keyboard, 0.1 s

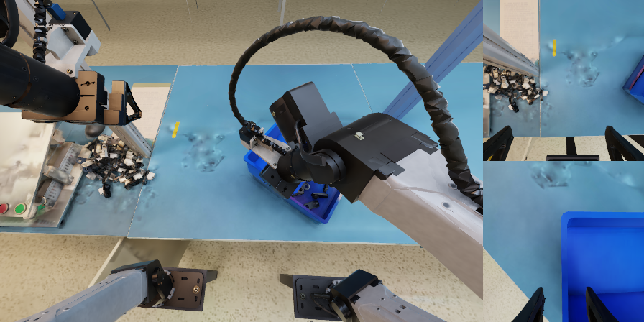R 57 397 186, -26 91 31, 64 -8 77, 43. L -237 246 234, 2 88 48, 100 1 -6, 93. Camera 566, -3 88 48, 100 3 0

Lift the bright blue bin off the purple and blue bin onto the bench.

R> a1 f6 w2 x1
